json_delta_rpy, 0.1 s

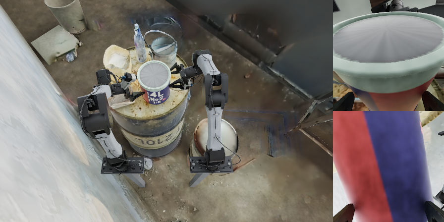R 418 -19 1029, -16 95 -28, -99 -13 11, 92. L 382 136 1026, 35 -91 -24, -94 -31 -16, 92. Camera -195 -5 1842, 46 0 -89, -1 -100 -1

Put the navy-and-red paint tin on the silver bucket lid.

{"right": {"position": {"x": -3.4, "y": -2.9, "z": 6.6}, "rotation": {"roll": 1.1, "pitch": -2.1, "yaw": 0.0}}, "left": {"position": {"x": -4.4, "y": -9.7, "z": 8.0}, "rotation": {"roll": 0.0, "pitch": -2.5, "yaw": -1.1}}}
